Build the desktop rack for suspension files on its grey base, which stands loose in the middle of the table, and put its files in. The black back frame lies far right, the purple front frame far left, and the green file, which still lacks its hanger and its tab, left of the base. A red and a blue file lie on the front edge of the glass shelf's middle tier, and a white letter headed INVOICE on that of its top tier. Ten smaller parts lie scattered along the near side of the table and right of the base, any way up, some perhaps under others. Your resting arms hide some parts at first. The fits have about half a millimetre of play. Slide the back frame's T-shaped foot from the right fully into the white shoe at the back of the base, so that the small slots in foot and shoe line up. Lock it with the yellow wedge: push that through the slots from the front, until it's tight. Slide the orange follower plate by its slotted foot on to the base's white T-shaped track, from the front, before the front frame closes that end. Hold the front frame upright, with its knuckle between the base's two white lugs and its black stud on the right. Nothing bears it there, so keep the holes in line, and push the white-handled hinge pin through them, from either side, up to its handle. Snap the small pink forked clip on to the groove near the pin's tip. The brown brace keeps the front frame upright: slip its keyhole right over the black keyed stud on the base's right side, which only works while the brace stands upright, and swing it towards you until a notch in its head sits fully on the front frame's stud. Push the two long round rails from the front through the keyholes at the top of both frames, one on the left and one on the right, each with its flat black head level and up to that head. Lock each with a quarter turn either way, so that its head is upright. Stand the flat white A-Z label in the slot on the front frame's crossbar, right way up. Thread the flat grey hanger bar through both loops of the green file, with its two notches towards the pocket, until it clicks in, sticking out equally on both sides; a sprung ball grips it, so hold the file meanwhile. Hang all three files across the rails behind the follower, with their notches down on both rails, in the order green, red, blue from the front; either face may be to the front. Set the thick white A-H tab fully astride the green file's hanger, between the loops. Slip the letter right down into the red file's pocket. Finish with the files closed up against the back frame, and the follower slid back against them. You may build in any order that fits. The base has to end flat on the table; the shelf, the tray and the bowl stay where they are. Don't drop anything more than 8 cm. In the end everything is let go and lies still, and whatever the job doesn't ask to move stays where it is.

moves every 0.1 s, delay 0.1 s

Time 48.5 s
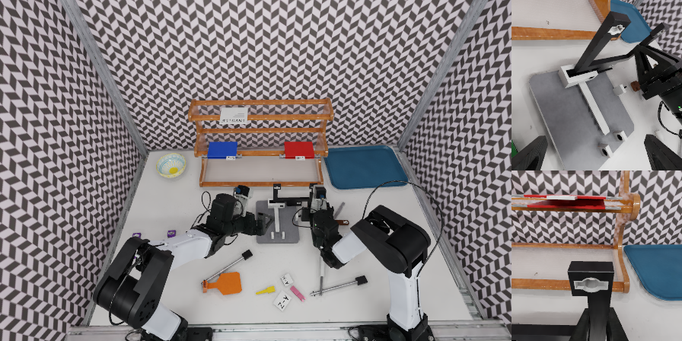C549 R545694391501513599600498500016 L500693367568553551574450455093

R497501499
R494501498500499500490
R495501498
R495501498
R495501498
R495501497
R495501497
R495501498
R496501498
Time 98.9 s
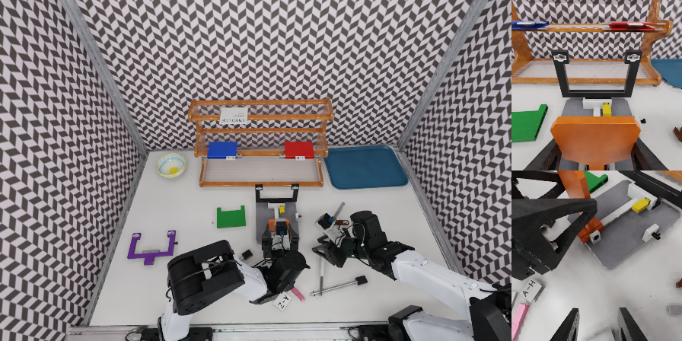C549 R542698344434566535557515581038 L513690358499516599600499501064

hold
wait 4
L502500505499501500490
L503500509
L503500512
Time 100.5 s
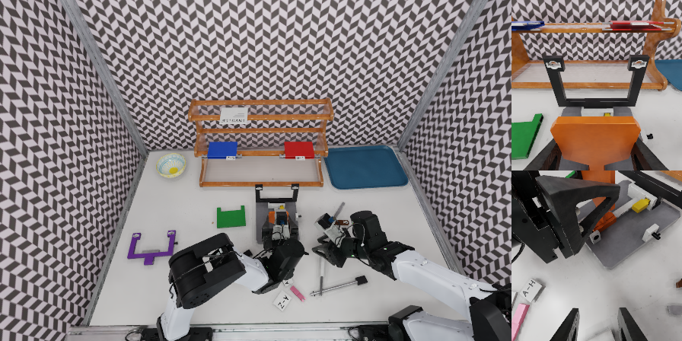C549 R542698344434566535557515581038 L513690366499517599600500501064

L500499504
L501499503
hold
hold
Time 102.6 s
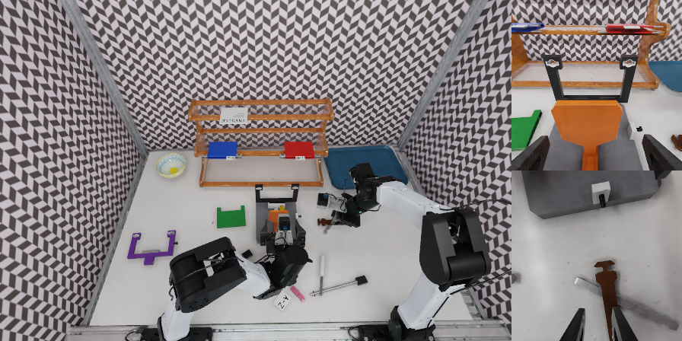C549 R561702369462592510519497598026 L515689361500516599600499500089

R517506496493493491500 L491499490
R516505499494494492500 L492499489
R516505499494495493500 L493499489
R515505498494496493500 L493499490
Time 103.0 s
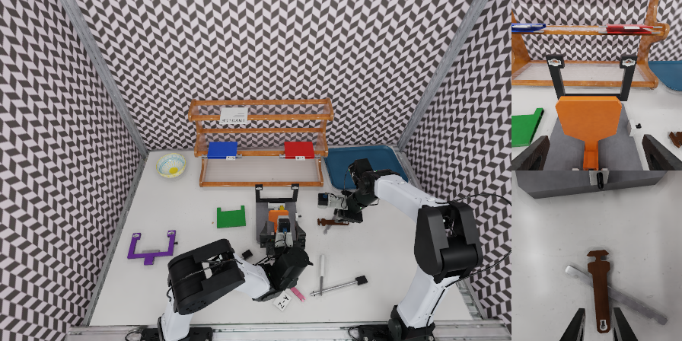C549 R564703371469595507512496599026 L515688360500516599600499500089

R515504498494496494500 L492499490
R514504498494496494500 L492499490
R513504497494497494500 L492499491
R511504494494498496500 L493499493
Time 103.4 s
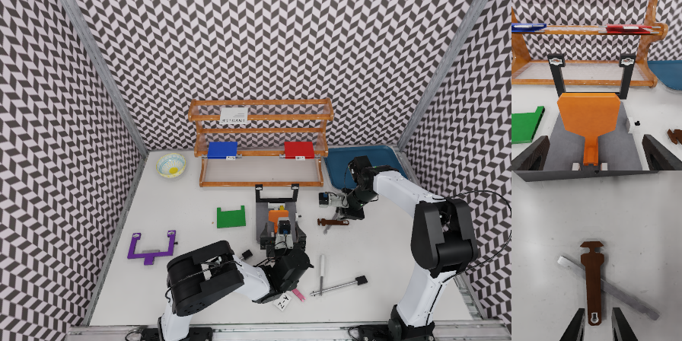C549 R566703373473596506507496600026 L515688358500516599600499500089

R509504492494499497500 L492499494
R507503492494500498500 L492499494
R507503492494500498500 L494499495
R506503493494501499500 L497500497
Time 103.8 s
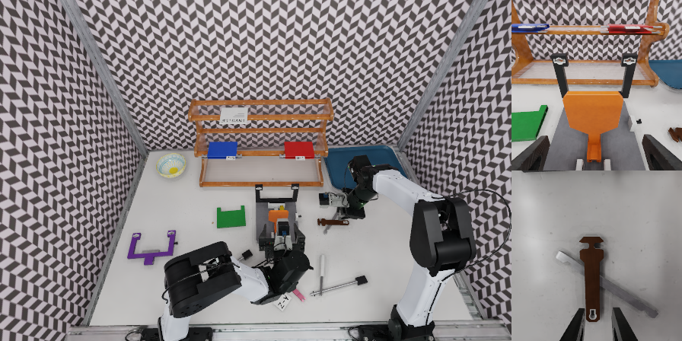C549 R567703373475597505505496600026 L514688357499516599600500501089

R506503493494501499500 L498501499
R505503494495501499500 L499502500
R503501495497500499500
R501500497
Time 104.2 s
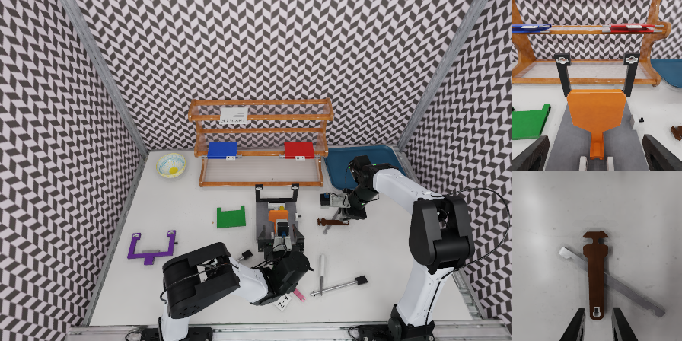C549 R568704372476597501506500600026 L513688356498516599600501502089

hold
hold
hold
hold
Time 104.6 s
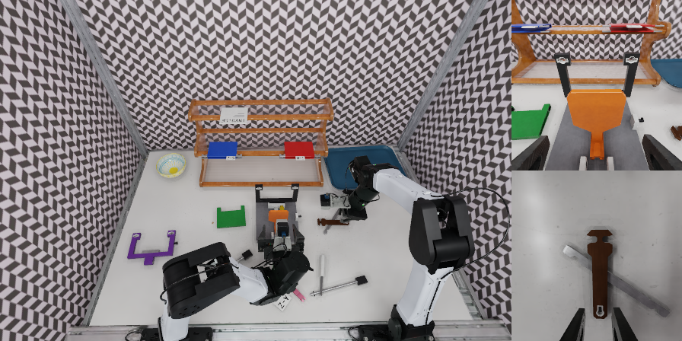C549 R569704371477597500506502600026 L513688356498516599600501502089

R500507501
R501512501
R501517501501499501500
R501519499
R501518498
R499515499
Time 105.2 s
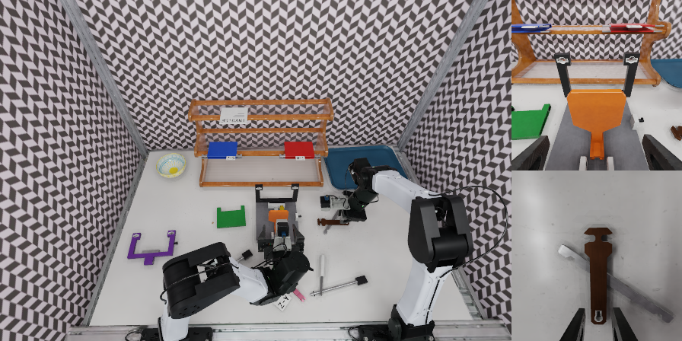C549 R569707372477597500505501600026 L513688356498516599600501502089

R499514500
R499512499
R499512498
R499511498
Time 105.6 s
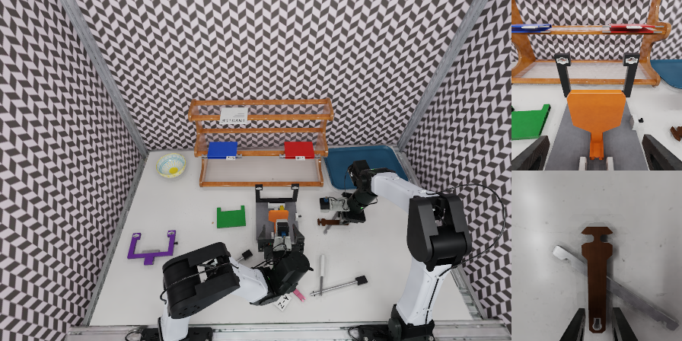C549 R569710372476597501505500600026 L513688356498516599600500502089

R499511498
R499511498
R499509497
R499508497
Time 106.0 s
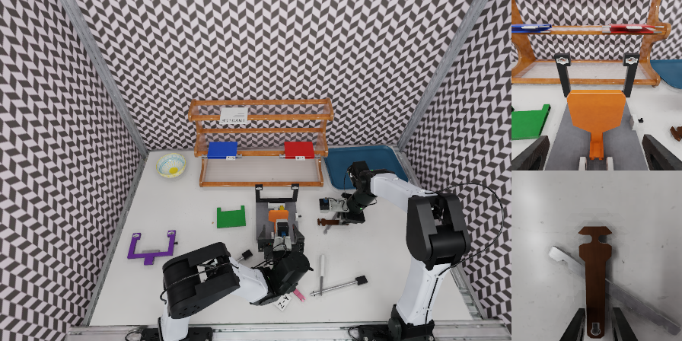C549 R569711372476597501505500600026 L513688356498516599600500502089

R499507496
R499507496
R499506496
R499504497
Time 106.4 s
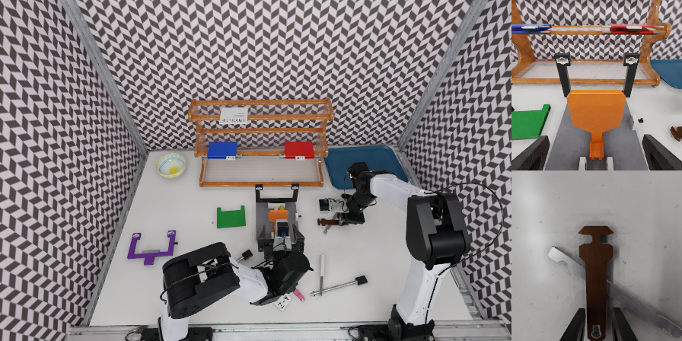C549 R569712372476597501505500600026 L513688356498516599600500502089

R499502499
hold
hold
hold
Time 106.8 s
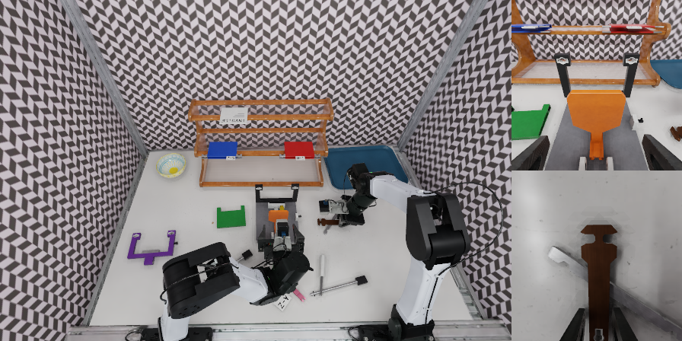C549 R569713372476597501505500600026 L513688356498516599600500502089

hold
R499500499500500501474
R499500499500500501474
R500500500500500500483
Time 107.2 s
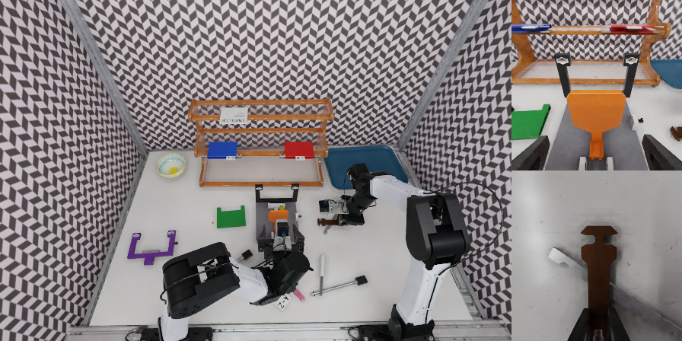C549 R569713372476597501505500600018 L513688356498516599600500502089

R500500500500500500483
R500500500500500500483
R500495500
R501490500500500499490
R501481500
R501471500
R508467498501503499490
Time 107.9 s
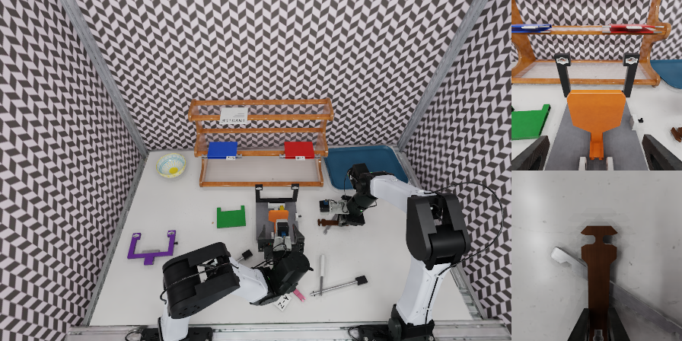C549 R569712371476597499505502600017 L513688356498516599600500502089

R514466496503506500490
R525472492504508500490
R532479488504509500490
R538490486504508500490
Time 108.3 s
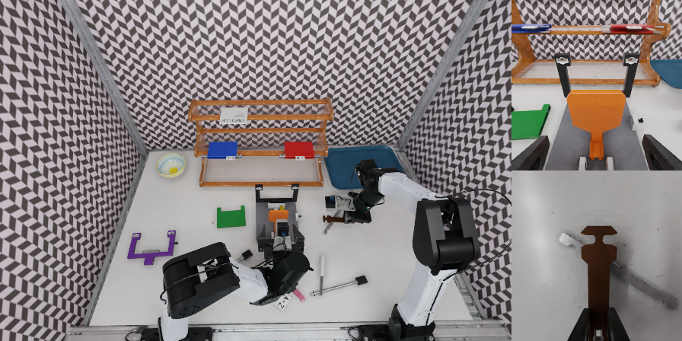C549 R574706370476597502511501599017 L513688356498516599600500502089

R540496488505507500490
R532496495507505500490
R525496495506504500490
R518496494505503500490
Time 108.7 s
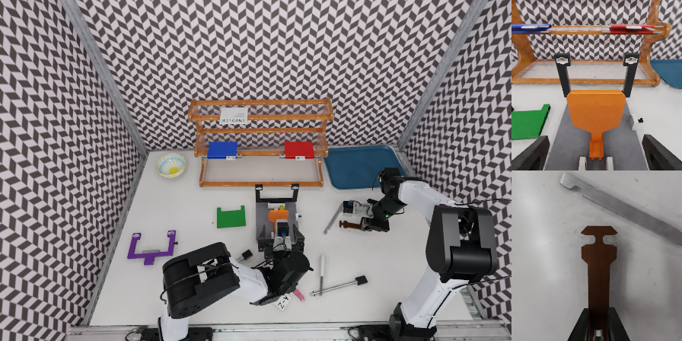C549 R587708364476597504521502598017 L513688356498516599600500502090

R515497491503503500490
R513497492502503500490
R512496495502503500490
R507497500503501500490
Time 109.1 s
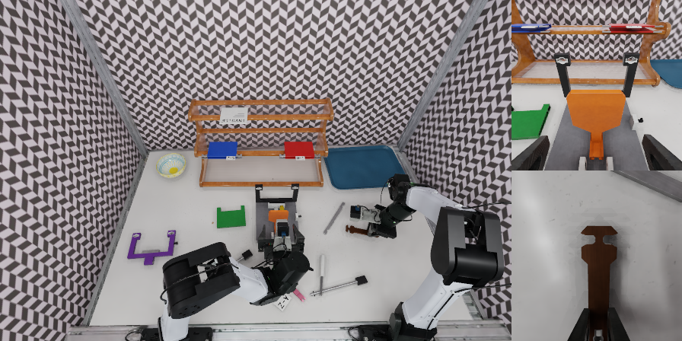C549 R592711360476597503525503597017 L513688356498516599600500502090

R503498502504500500490
R500497504504500500490
R500499505504500500490
R500499505504500500490
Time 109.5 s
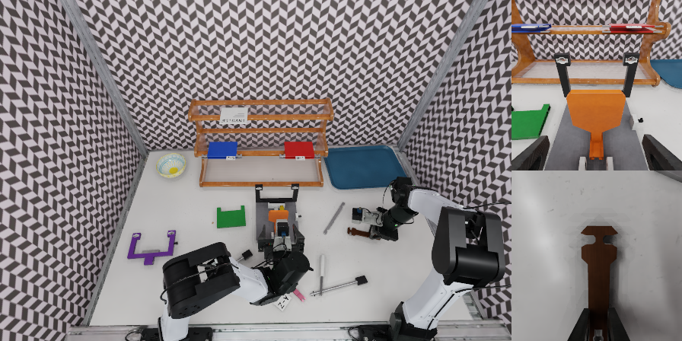C549 R593712359476597503526503597017 L513688356498516599600500502090

R500499505503500500490
R500500504
R500500504
R500501503
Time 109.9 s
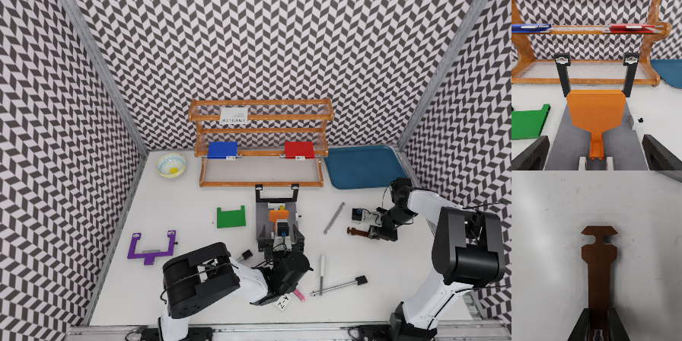C549 R593713360476597505526502597017 L513688356498516599600500502090

R500502502
R500501502
hold
R500499502
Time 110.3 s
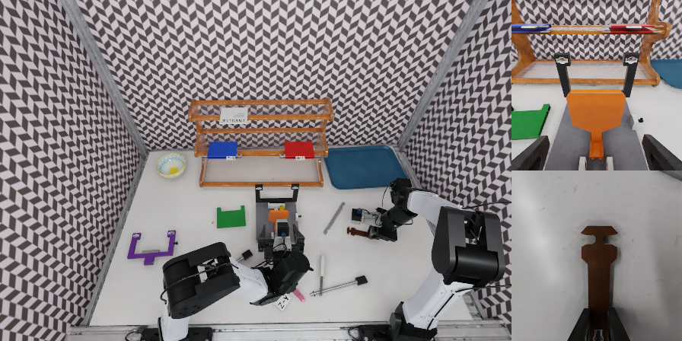C549 R593714360476597505526501597017 L513688356498516599600500502090

R500499502
R500499502
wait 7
R500500500500500500526 L514506499495505501460
R500501499500500500526 L528512498490510502460
R500498499500500500521 L537517495485513504461
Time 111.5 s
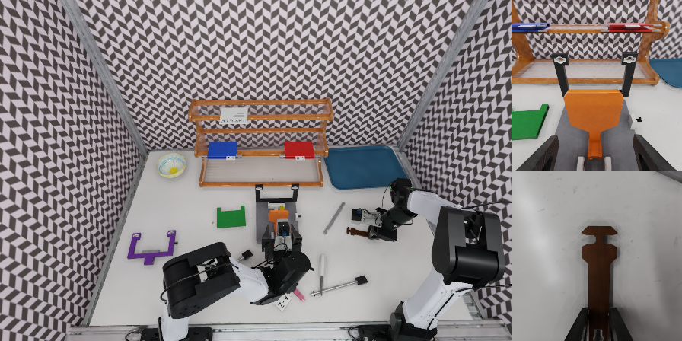C549 R593714360475597506526501597042 L516688357501519598600500499051

R501494499 L538523492481515505482
R501489499 L534527488479514507490
R500483499 L530530485477513508500
R500479499 L527530482476512508500
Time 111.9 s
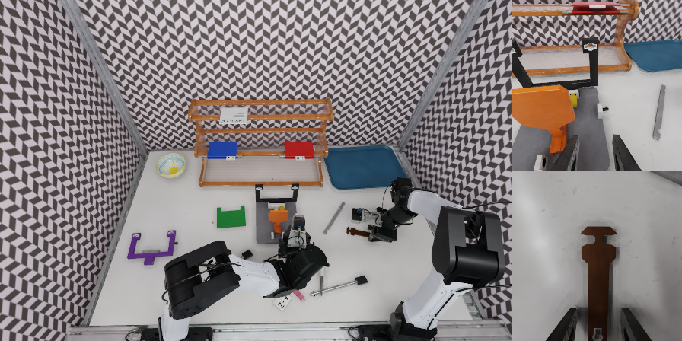C549 R593713360475597506526501597042 L528690356513532594599499486033

R500476497 L523528480475510508500
R500479497 L519527478474508509500
R500483496 L516525476474507509500
R500488496 L512525473473506509500
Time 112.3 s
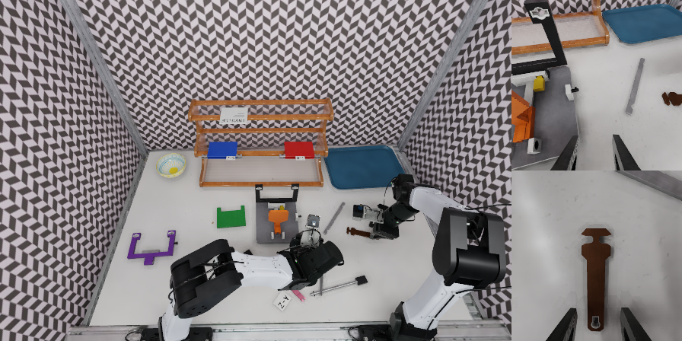C549 R593709361475597505526502597042 L539695352521552583597498476033

R500490497 L508524471472504510500
R500490498 L505523469472502511500
R500490498 L503520468472501511500
R500492499 L498519466472500512500
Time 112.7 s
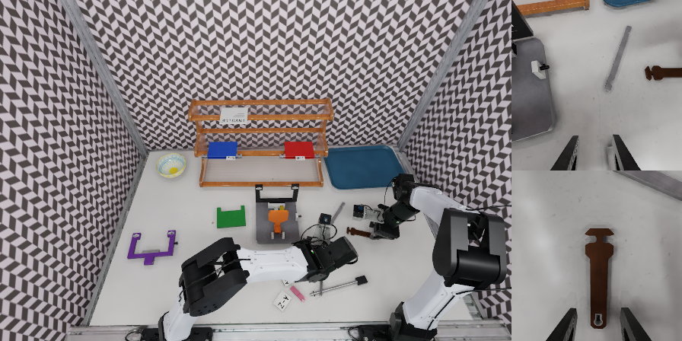C549 R593708360475597504526502597042 L546698346522572566596496472033

R500494500 L494518465472498512500
L490515472479498511500
L488514473481497511500
L487513474482497511500
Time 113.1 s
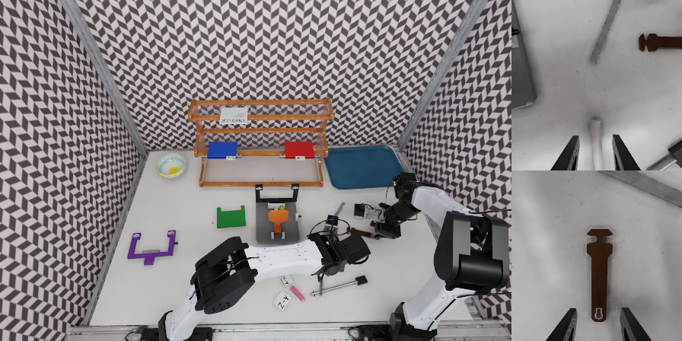C549 R593706360475597506526501597042 L549701339517586548596495473033

L490510476483496510500
L489507481487497508500
L488506483489497508500
L488506484490497508500
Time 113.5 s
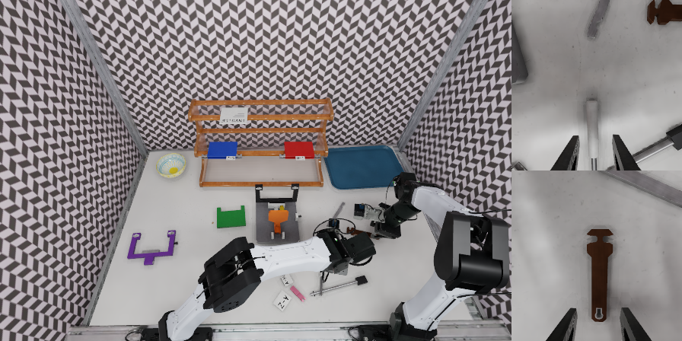C549 R593706360475597506526501597042 L549702334512593536597497476033

L491505485490497507500
L491505484490497508500
L491505484490497508500
L491505486492497507500
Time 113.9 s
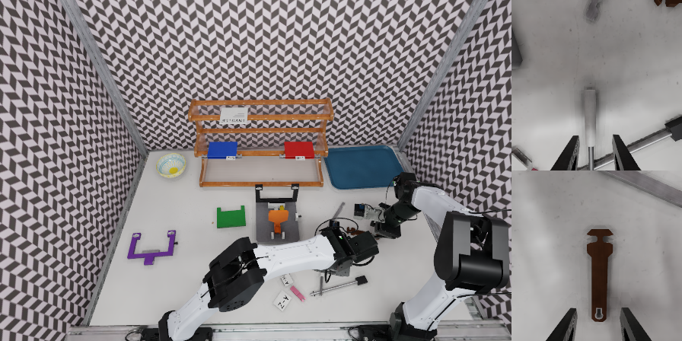C549 R593706360475597506526501597042 L549703331509596528598497478033

L489505489494498507500
L488504492496498506500
L490503494497499505500
L491502496498499504500
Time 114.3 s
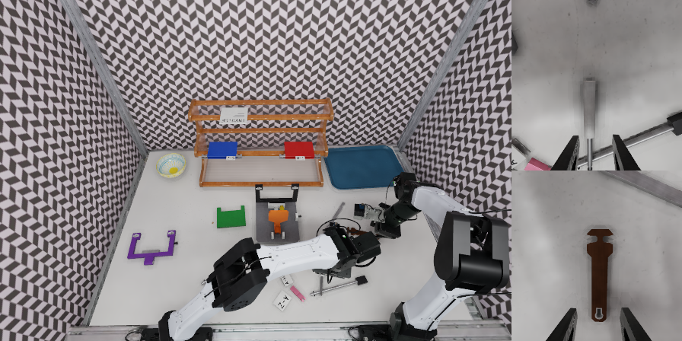C549 R593706360475597506526501597042 L549703329506597523598499480033

L492502496499499504500
L494502497499499503500
L496501498
L498501499
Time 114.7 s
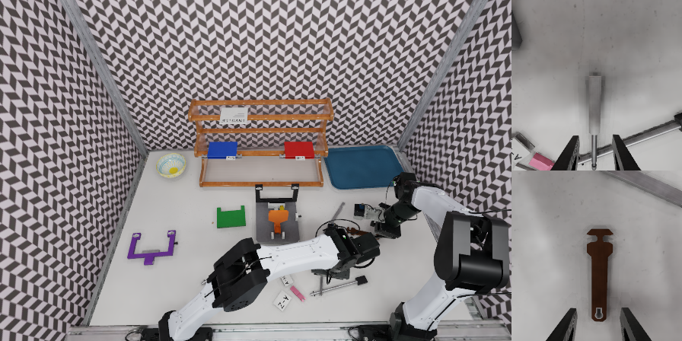C549 R593706360475597506526501597042 L547704328503598522598501481033

hold
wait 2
L500506502500501500500
L500511503
L500515503501502500500
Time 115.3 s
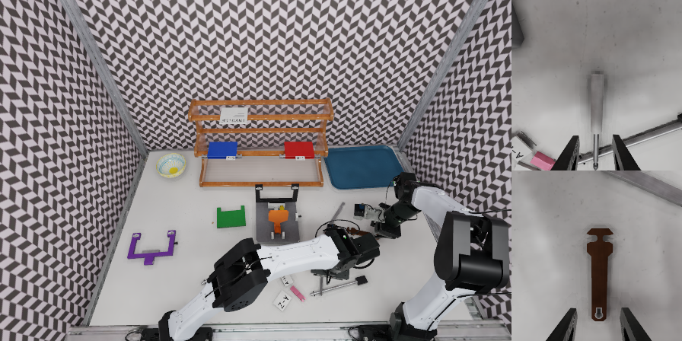C549 R593706360476597506526501597042 L547704327502598522598502481033

L499518503
L498517503
L499514503
L499513503
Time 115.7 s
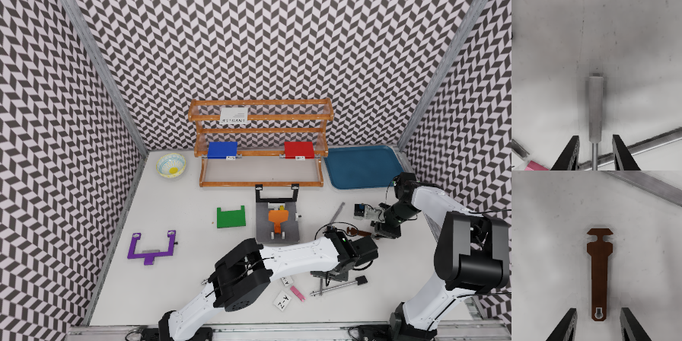C549 R593706360476597506526501597042 L547708327503598522598502481033

L499511502
L498511502
L498510502
L497510502
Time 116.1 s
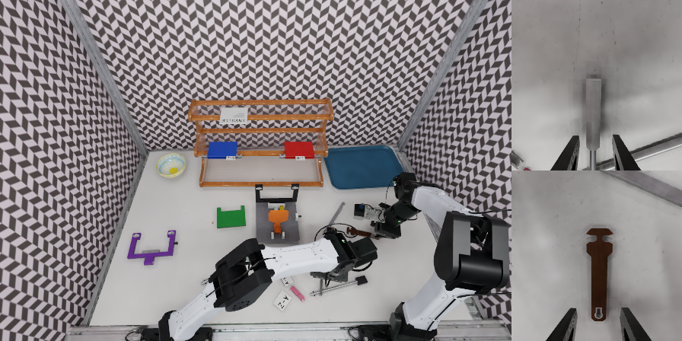C549 R593706360476597506526501597042 L548709328503597522598501481033

L497510502
L497509502
L497507502
L496506502
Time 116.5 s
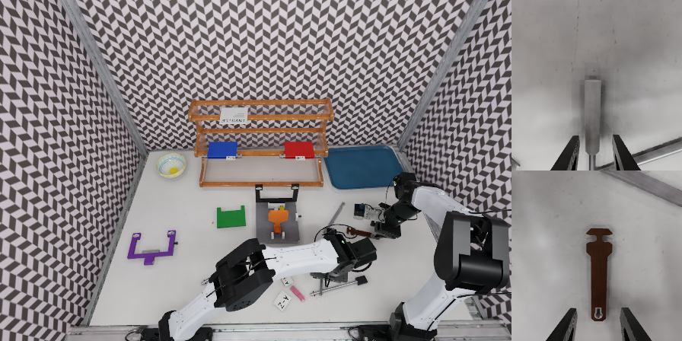C549 R593706360476597506526501597042 L548711328503597522598501481033

L496505502
L496505502
L497504502
L499502501
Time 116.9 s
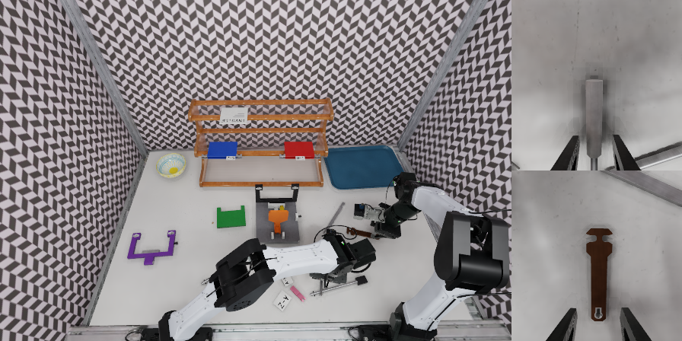C549 R593706360476597506526501597042 L547712327503598522598502480033

hold
hold
hold
hold
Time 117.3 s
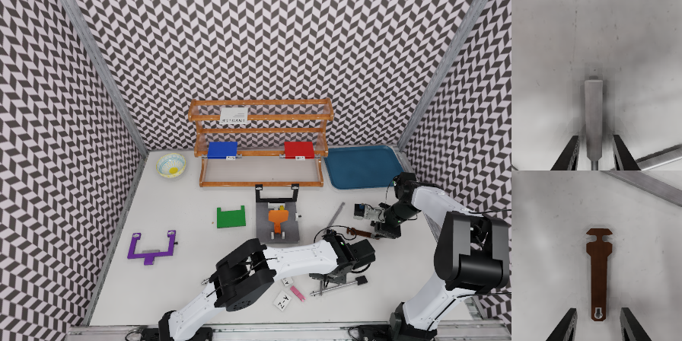C549 R593706360476597506526501597042 L547712327503598522598502479033

hold
L500499501500500500468
L500499501500500500468
L500499500500501500487
L500499500500500500487
